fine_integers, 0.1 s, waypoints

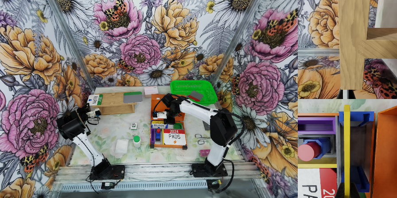R 286 -60 103, 2 26 -97, 100 -7 1, 9. L 436 509 127, 100 -5 1, 1 0 -100, 4. Camera -155 65 881, 65 -2 -76, -2 -100 0
28566,-6036,10324,-21551,-20153,-2934,865,43639,50918,12749,-11778,12334,-12503,447

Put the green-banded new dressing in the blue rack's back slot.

27544,-7013,13324,-21529,-20128,-2686,2614,43639,50918,18749,-11897,12305,-12427,0
